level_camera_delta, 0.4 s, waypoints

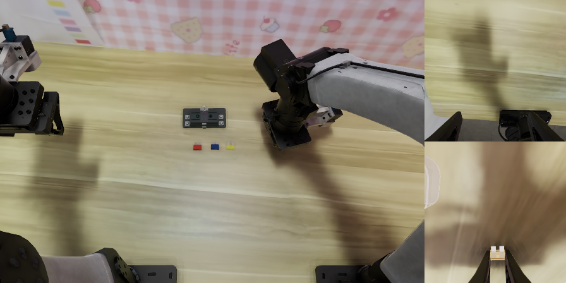R 141 609 248, 0 100 -1, 27 -1 -96, 18. L -285 432 194, -1 100 0, 100 1 0, 76. Camera 622, 0 93 37, 100 0 0

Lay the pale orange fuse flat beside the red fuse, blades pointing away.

R498482500500497499493 L500500500500500500499
